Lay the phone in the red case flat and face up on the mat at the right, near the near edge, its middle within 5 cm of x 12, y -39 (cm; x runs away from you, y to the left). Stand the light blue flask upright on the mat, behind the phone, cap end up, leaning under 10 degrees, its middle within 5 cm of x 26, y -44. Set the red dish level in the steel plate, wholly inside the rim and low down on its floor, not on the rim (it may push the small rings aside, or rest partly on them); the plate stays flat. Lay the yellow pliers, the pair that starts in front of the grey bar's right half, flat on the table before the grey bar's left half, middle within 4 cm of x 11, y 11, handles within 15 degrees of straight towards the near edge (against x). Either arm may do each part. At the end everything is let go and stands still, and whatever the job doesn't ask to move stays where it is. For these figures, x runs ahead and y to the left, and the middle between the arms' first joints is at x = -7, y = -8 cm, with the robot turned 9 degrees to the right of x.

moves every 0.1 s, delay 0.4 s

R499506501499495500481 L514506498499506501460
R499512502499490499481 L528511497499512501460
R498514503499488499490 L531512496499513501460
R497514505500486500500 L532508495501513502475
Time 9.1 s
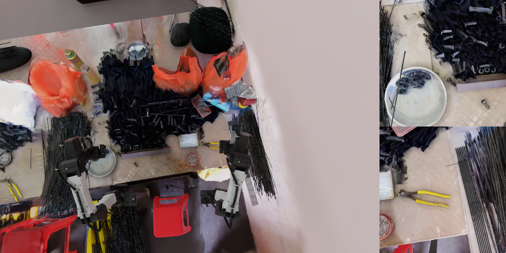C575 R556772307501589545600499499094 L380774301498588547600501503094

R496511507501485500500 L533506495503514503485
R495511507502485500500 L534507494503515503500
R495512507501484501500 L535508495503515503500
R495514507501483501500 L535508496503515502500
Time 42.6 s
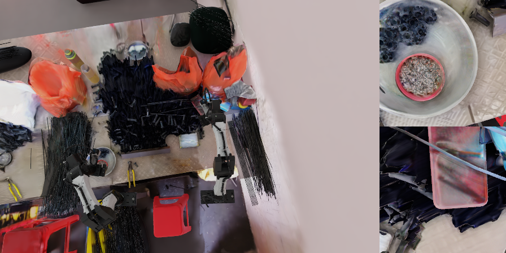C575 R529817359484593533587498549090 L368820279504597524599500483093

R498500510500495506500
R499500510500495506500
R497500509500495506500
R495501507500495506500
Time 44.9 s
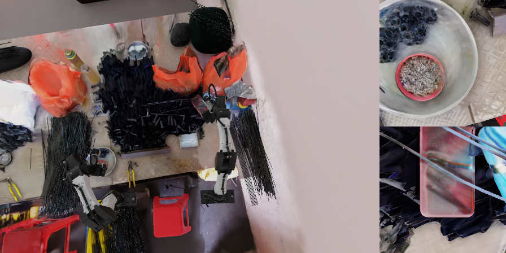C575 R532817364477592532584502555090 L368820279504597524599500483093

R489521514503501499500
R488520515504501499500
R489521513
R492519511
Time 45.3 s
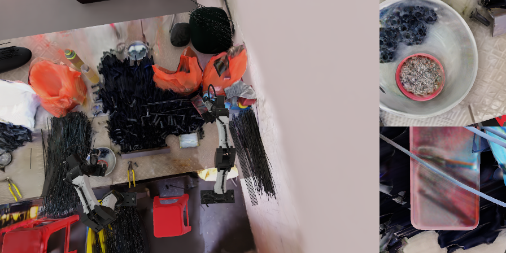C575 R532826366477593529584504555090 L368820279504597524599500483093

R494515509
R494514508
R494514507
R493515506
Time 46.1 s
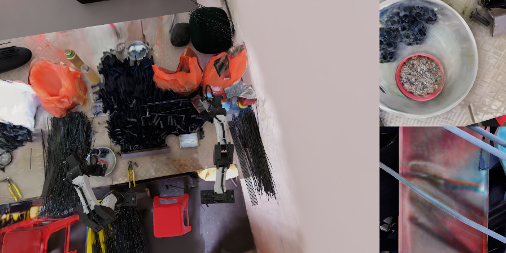C575 R529833370476592531583503556090 L368820279504597524599500483093

R496507503
R496507503
R496507502
R497506502
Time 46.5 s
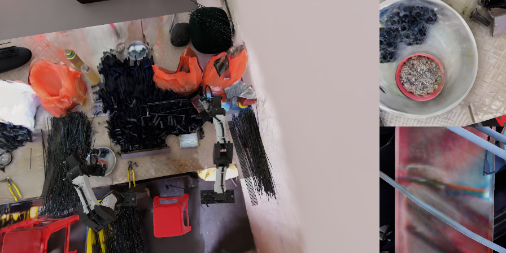C575 R528835371476592531583503556090 L368820279504597524599500483093

R499504501
R501501502
R501501502
R501501502
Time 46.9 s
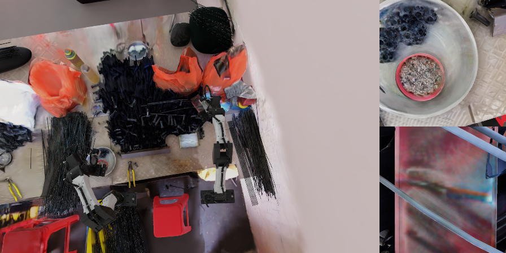C575 R527836371476592532583503555090 L368820279504597524599500483093

R501501502
R501501502
R501501502
R501500502
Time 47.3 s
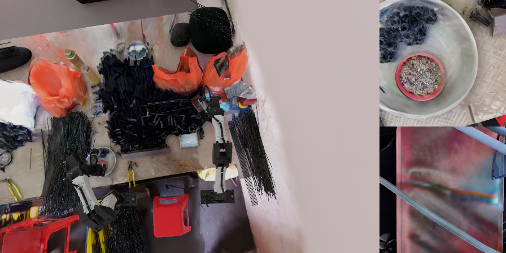C575 R527837371477592532583502555090 L368820279504597524599500483093

R501500502
R501501502
R501500502
R501501502
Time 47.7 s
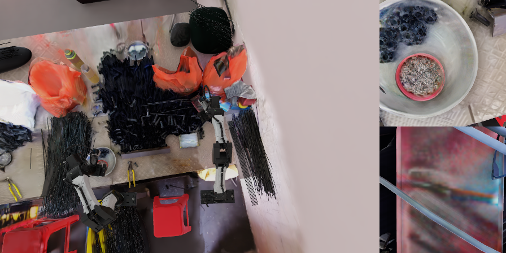C575 R527837371477592532583502555090 L368820279504597524599500483093

R501501502500501500460
R501501502500501500460
R503500503501501499460
R503501502501501499460
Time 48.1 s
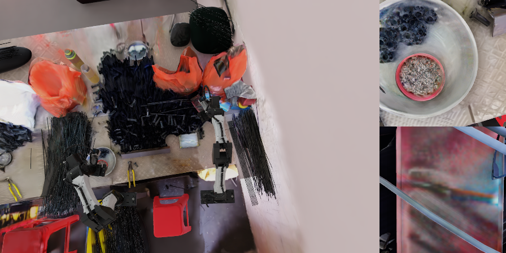C575 R527837371477592532583502555090 L368820279504597524599500483093

R503501502501500499460
R502501502
R502500502
R503494498
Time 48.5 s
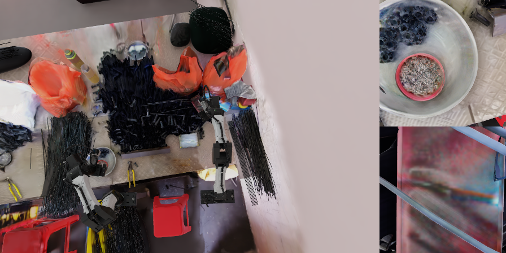C575 R526837371476592532584503555075 L368820279504597524599500483093

R503488495
R503473488
R504459482
R504460482
R503461484
R500463487
R499464489
R498464490502499502490
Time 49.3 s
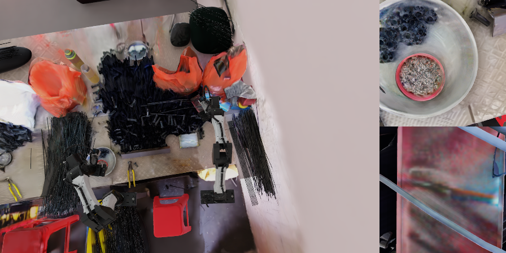C575 R527837370478592531584502554075 L368820279504597524599500483093

R499465490
R498466492503499502490
R497469497504499502490
R497477500504499502490
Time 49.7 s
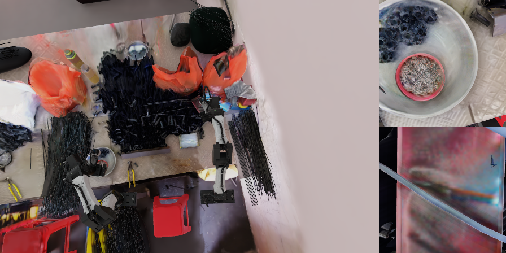C575 R528836369479593531584501554075 L368820279504597524599500483093

R497488502503499502490
R497497503
R497501503
R497501503
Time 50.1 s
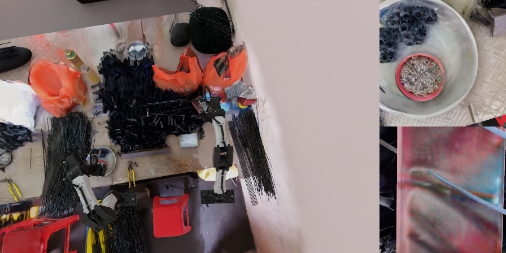C575 R528829366479593530585501553075 L368820279504597524599500483093

R497501503
R498501503
R499501503
R499501503
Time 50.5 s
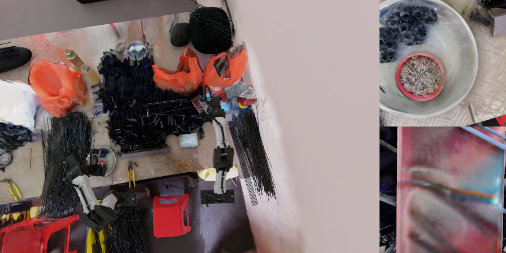C575 R528827366479593531584501554075 L368820279504597524599500483093

R500501503
R500501503
R500501503
R500501503
